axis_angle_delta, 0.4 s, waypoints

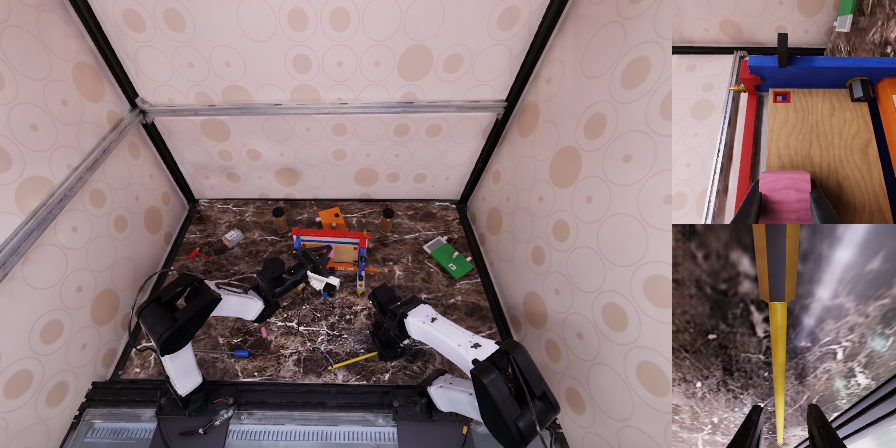R 126 -177 32, -9 22 -97, -95 -30 2, 31. L 358 -31 182, 66 -75 0, 0 -1 -100, 30. Camera -121 -72 885, 64 2 -77, 2 -100 -1

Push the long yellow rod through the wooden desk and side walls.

right position: 0.2 0.6 -1.5; rotation: 0.55 -0.76 -0.35 0.9; gripper: 3.0
left position: 0.0 0.0 0.0; gripper: 0.0
